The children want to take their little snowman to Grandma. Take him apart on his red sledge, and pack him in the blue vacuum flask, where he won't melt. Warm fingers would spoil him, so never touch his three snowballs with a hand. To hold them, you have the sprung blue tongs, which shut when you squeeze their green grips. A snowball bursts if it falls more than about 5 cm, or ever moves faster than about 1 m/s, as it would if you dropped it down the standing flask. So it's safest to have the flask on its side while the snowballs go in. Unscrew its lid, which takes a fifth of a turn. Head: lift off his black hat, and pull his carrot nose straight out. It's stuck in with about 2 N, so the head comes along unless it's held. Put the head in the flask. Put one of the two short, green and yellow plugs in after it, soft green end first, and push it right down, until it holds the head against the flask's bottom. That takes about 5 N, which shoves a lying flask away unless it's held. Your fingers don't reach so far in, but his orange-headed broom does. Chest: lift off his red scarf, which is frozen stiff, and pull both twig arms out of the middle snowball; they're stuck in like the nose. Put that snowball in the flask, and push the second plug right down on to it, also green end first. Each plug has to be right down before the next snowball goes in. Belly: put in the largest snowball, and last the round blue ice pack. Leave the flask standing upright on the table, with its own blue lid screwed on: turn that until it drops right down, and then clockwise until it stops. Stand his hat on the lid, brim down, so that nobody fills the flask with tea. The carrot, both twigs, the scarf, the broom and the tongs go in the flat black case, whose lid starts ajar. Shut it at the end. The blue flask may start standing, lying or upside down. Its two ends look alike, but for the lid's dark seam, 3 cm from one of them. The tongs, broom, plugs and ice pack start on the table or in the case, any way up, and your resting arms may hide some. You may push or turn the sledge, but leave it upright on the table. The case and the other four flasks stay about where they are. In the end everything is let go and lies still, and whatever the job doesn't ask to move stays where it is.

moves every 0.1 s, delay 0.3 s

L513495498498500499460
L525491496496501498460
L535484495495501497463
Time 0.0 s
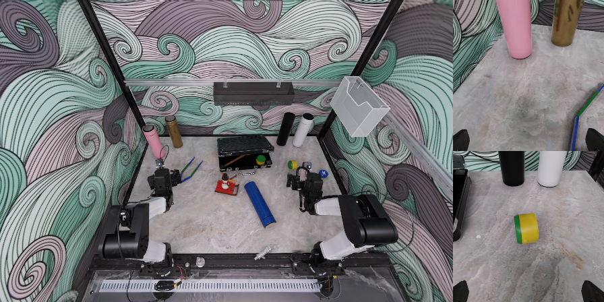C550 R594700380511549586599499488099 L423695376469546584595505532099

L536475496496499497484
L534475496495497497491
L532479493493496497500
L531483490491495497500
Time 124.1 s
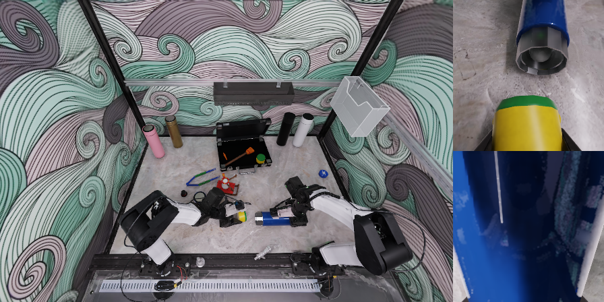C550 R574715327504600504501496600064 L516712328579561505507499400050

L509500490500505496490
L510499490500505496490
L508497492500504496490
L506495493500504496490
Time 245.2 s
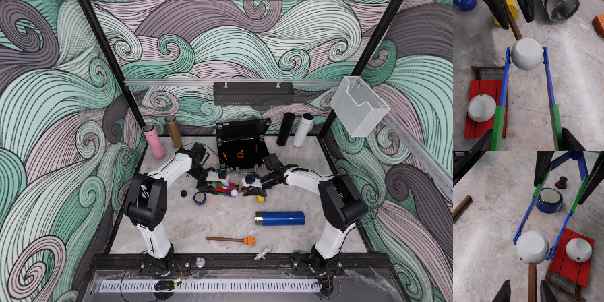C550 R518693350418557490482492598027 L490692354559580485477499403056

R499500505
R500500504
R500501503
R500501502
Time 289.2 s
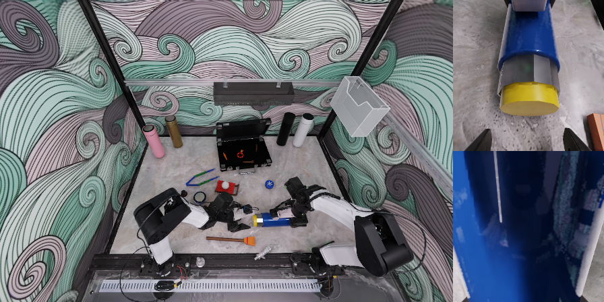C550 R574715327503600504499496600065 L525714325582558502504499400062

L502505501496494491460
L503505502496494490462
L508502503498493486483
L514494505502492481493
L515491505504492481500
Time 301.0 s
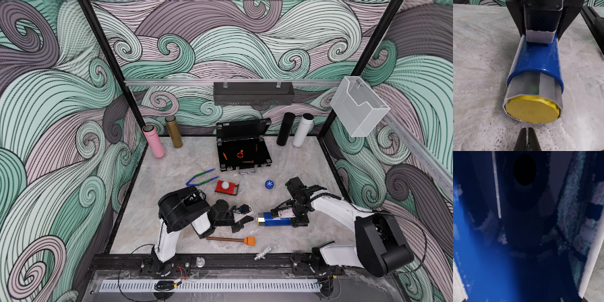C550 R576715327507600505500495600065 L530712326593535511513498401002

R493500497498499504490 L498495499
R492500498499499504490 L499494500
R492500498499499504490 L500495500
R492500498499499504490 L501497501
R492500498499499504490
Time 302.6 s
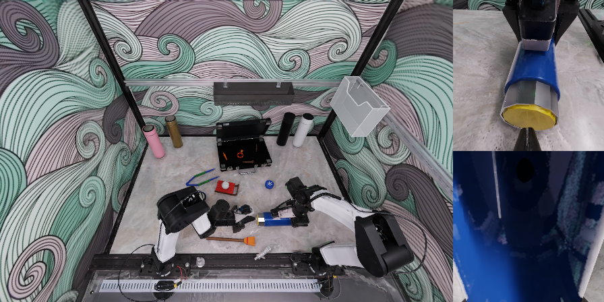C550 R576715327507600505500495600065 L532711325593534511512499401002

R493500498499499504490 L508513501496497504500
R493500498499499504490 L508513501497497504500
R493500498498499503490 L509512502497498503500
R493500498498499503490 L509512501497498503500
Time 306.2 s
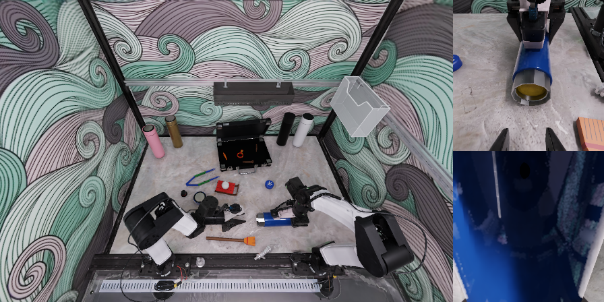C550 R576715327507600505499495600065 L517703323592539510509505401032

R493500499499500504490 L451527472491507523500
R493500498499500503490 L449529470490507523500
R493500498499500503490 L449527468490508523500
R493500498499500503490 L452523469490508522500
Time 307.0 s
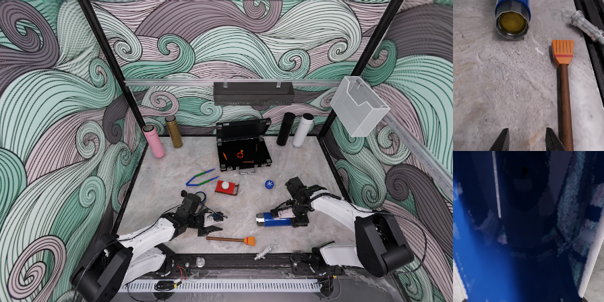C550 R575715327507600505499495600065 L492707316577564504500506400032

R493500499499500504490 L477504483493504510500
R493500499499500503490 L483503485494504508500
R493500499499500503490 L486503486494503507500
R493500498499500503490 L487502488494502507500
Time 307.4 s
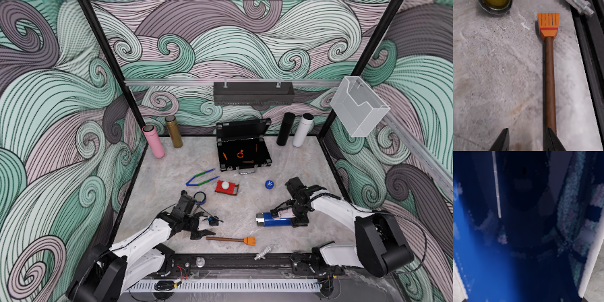C550 R575715327507600505499495600065 L486709312571570500496504400032

R493500498499500503490 L486501489495501507500
R493500498499500503490 L486500490495501507500
R493500499499500503490 L485501490495501507500
R494500499499500503490 L485502491495501507500
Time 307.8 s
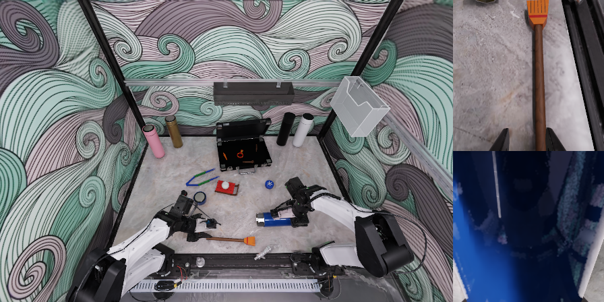C550 R575715327507600505498495600065 L483709310569573497493503400032

R494500499499500503490 L488502491495501506500
R493500498499500503490 L491501492495500505500
R494500498499500503490 L493501493496500505500
R494500499499500503490 L494500494496499504500
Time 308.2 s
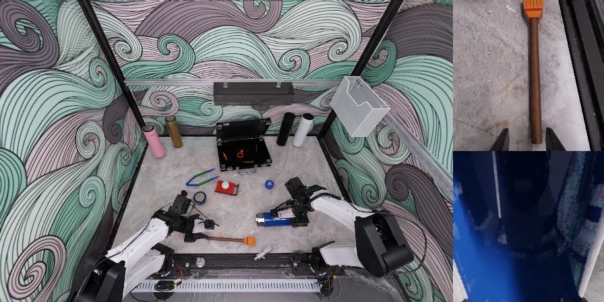C550 R575715327507600505498495600065 L480709309567574496491503400032

R493500499499500503490 L494501495496499504500
R493500499499501503490 L494501495495499504500
R494500499499501503490 L495501495495499504500
R494500499499500503490 L496501496496499503500
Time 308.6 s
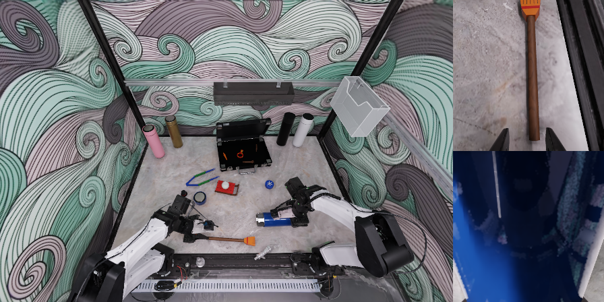C550 R575715327507600505498495600065 L480709309567574496490503400032

R494500499499500503490 L497502496497500502500
R494500498499500503490 L498502497
R494500499499500503490
R494500498499501503490
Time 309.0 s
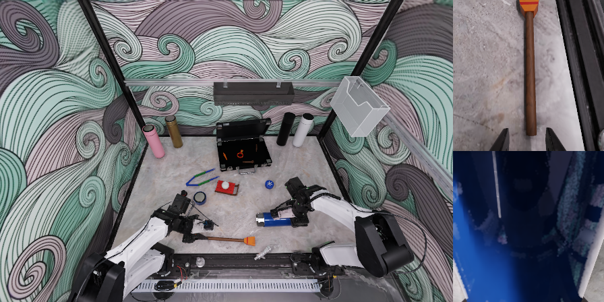C550 R575715327506600505498495600065 L479709308564576494491499400032

R494500499499501503490
R494500499499500503490
R494500499499500503490
R494500499499500503490 L504507500
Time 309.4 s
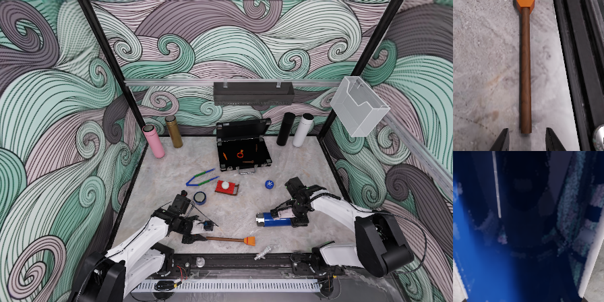C550 R575715327506600505498495600065 L479710307564577493491498400032

R494500499499500503490 L507513500
R494500499499501503490 L509518500
R494500499499501503490 L508520497
R494500499499500503490 L505515499
R493500499499500503490 L505512500
R494500499499500503490 L505511501
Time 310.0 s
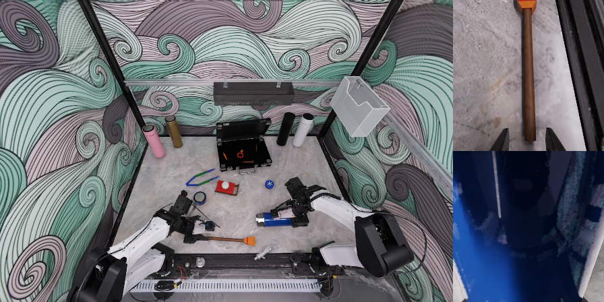C550 R575715327506600505498495600065 L481713308564577492490498401032

R494500498499500503490 L504513498
R494500498499500503490 L504514497
R494500498499501503490 L504513497
R494500499499501503490 L504512497
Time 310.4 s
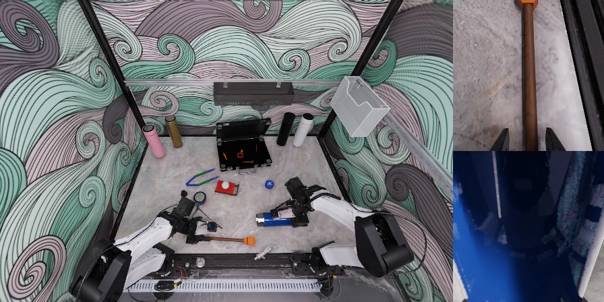C550 R575715327506600505498495600065 L482715308564576493490499400032

R494500499499500503490 L502510497
R494500499499500503490 L501507498
R494500499499500503490 L500506497
R494500499499501503490 L499506496
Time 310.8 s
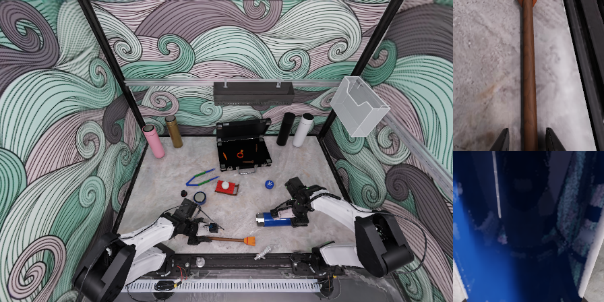C550 R575715327506600505498495600065 L483717308564576493490499400032

R494500499499501503490 L499506495
R494500499499500503490 L498506494
R494500498499500503490 L499505495
R494500499499500503490 L499503497
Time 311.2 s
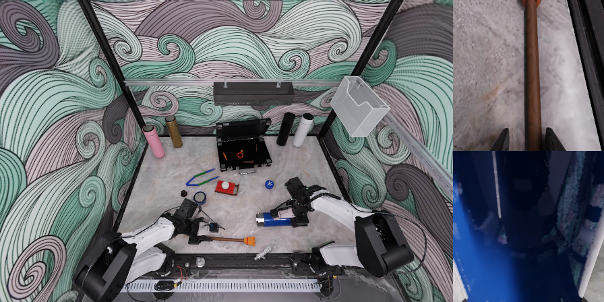C550 R575715327506600505498495600065 L484718309565576494491500400032

R494500499499501503490
R494500499499501503490
R494500499499500503490
R494500499499500503490 L500500500500500500468
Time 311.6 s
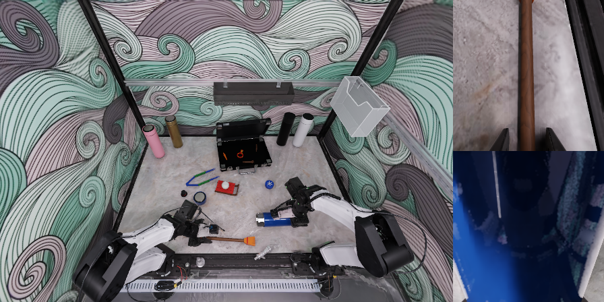C550 R575715327506600505498495600065 L483719307564576493491499400032

R494500499499500503490 L500500500500500500468
R494500499499501503490 L500500500500500500487
R494500499499501503490 L500500500500500500489
R494500498499500503490 L500500500500500500489
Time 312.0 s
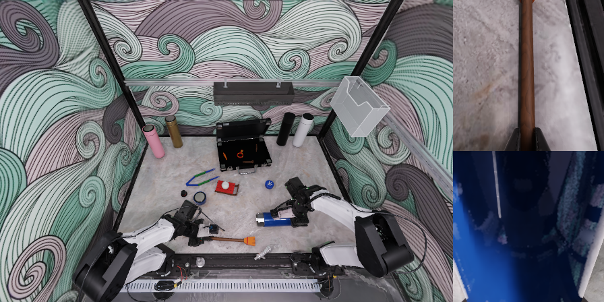C550 R575715327506600505498495600065 L483719307564576493491499400012

R494500499499500503490 L500500500500500500489
R494500499499500503490 L498483503501500500490
R494500499499500503490 L496465507503499500490
R494500499499500503490 L490462515502498502490
R494500499499501503490 L484468521500497504490
R494500499499501503490 L477483522496495507490
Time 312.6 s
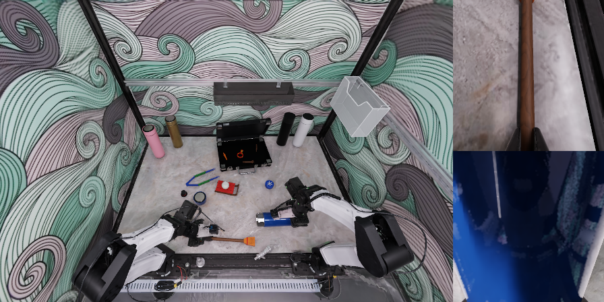C550 R575715327506600505498495600065 L483716307564577494492499400012

R494500498499500503490 L476492519494496508490
R494500498499500503490 L482493514497498505490
R494500499499500503490 L490492516500498503490
R494500499499500503490 L496493516502498502490
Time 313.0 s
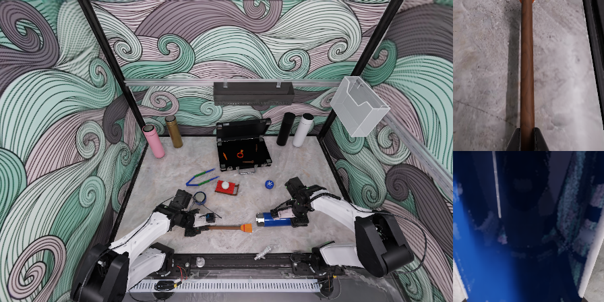C550 R575715327506600505498495600065 L477709316561579499500499400012

R494500499499501503490 L498493519502497501490
R494500499499501503490 L499492516502497500490
R494500498499500503490 L504494512
R494500499499500503490 L507496508502500499490
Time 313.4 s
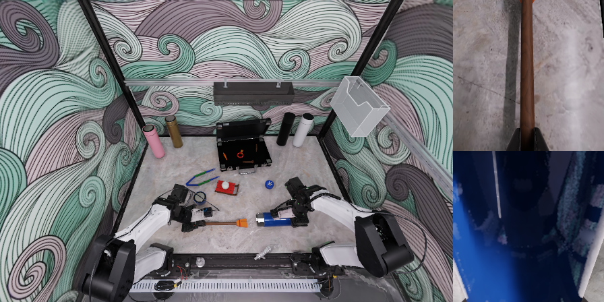C550 R575715327506600505498495600065 L475708320558581500503498400012

R494500499499500503490 L509498506
R494500499499501503490 L510499504
R494500499499500503490 L510500503500500499490
R494500499499500503490 L509501501
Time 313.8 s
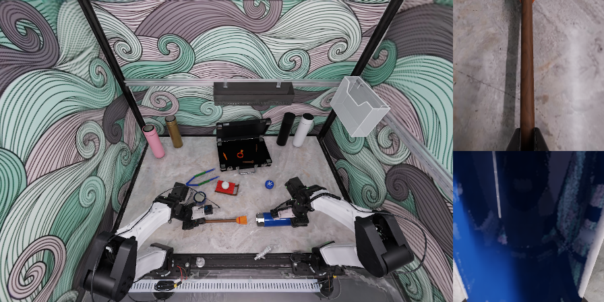C550 R575715327506600505498495600065 L476708322558582501504499400012

R494500499499500503490 L507502501
R494500499499500503490 L505501501
R494500499499501503490 L503500501
R494500499499501503490
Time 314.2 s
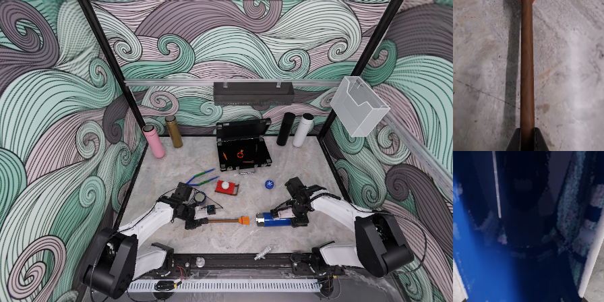C550 R575715327506600505498495600065 L478709322558581501503499400012

R494500499499500503490
R494500499499500503490
R494500498499500503490
R494500499499501503490
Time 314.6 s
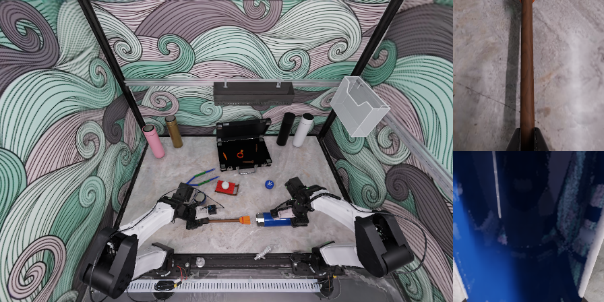C550 R575715327506600505498495600065 L479709322558581502504499400012

R494500499499501503490
R494500499499500503490 L505500500
R494500499499500503490 L510500501
R494500499499500503490 L512500501
R494500499499501503490 L509500503
R494500498499501503490 L507499505
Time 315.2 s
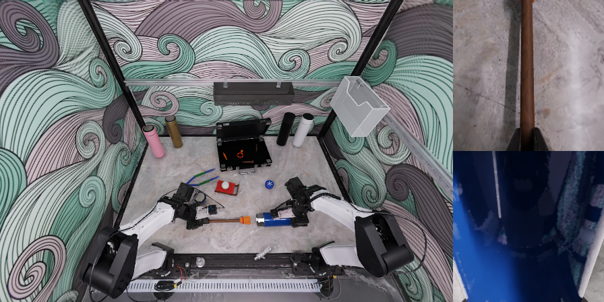C550 R575715327506600505498495600065 L480709322558581500503498400012

R494500498499500503490 L507499505
R494500498499500503490 L509499505
R494500499499500503490 L510499505
R494500499499500503490 L507498506
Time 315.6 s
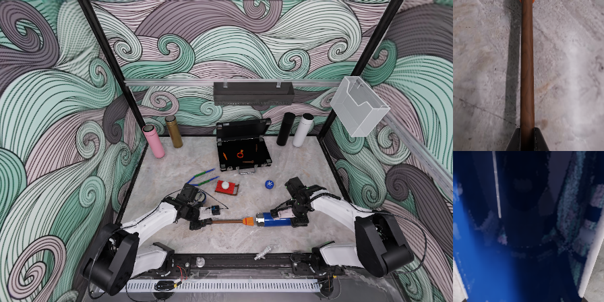C550 R575715327506600505498495600065 L483709322558581500503498400012

R494500499499500503490 L504497507
R494500499499501503490 L502496507
R494500499499501503490 L501496506
R494500498499500503490 L501496505
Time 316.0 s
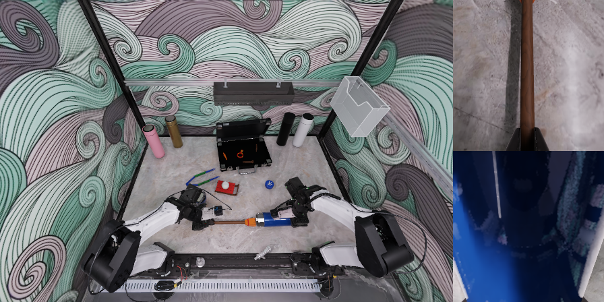C550 R575715327506600505498495600065 L485710321558581499503497400012

R494500499499500503490 L501496505
R494500499499500503490 L501496505
R494500499499501503490 L502496505
R494500499499501503490 L502496505
R494500499499500503490 L502496504
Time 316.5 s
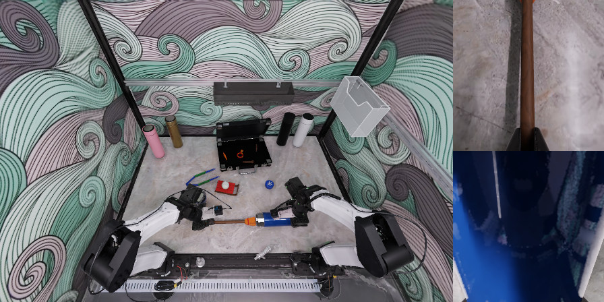C550 R575715327506600505498495600065 L485710322558582500504497400012

R494500499499500503490 L501498503
R494500499499500503490
R494500498499501503490
R494500498499501503490
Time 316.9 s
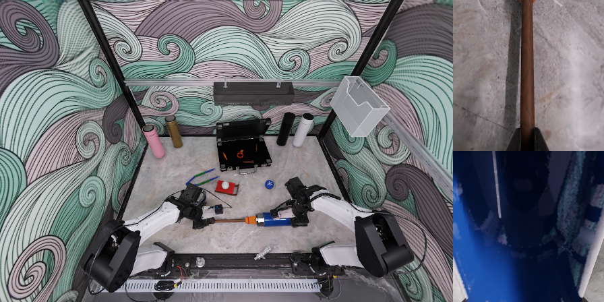C550 R575715327506600505498495600065 L485709323558581501504499400012

R494500499499500503490 L503500501
R494500499499500503490 L506500502500499500490
R494500499499500503490 L505500502
R494500499499501503490 L507500502
R494500499499501503490 L507500501
R494500499499500503490 L507500501
R494500499499500503490 L504503500
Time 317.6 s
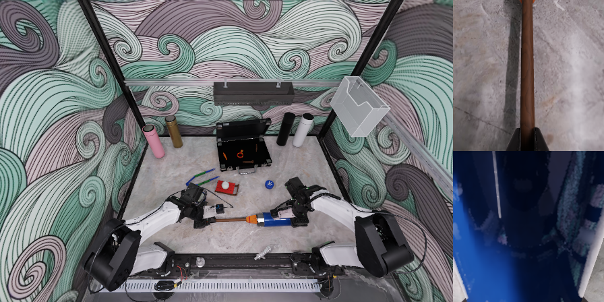C550 R575715327506600505498495600065 L487709323558581502505499400012

R494500499499500503490 L502506498
R494500499499501503490 L501509496499499501490
R494500498499500503490 L500512494498500502490
R494500499499500503490 L498515492497500502490
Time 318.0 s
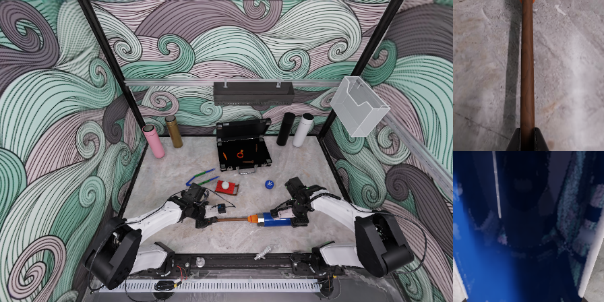C550 R575715327506600505498495600065 L489709324559581502505499400012

R494500498499500503490 L499515492497500502490
R494500499499500503490 L502514492497500502490
R494500499499501503490 L502511493497499502490
R494500499499501503490 L502507494498500501490
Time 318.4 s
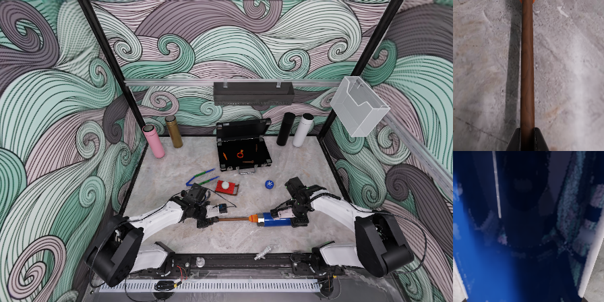C550 R575715327506600505498495600065 L490710324558581502505499400012

R494500498499500503490 L502503496499500499490
R494500499499500503490 L503501497499501498490
R494500499499500503490 L505499497499501497490
R494500499499500503490 L507497497499502496490
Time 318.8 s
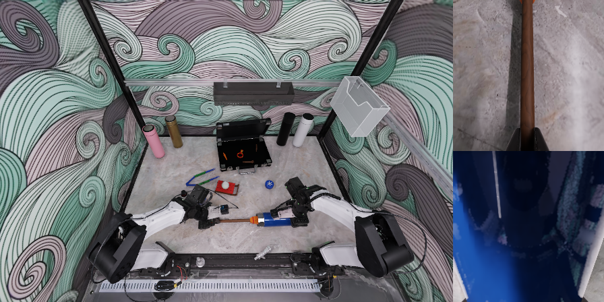C550 R575715327506600505498495600065 L491711323558581501504499400012

R494500499499501503490 L509495498499502495490
R494500499499501503490 L511493499500503494490
R494500499499500503490 L512492499500503494490
R494500498499500503490 L514491500500503493490
R494500498499500503490 L516489500501503492490
R494500499499501503490 L517489501501504492490
R494500499499501503490 L518490503502503493490
R494500499499500503490 L518492506503501495490
R494500499499500503490 L517492506503500496490
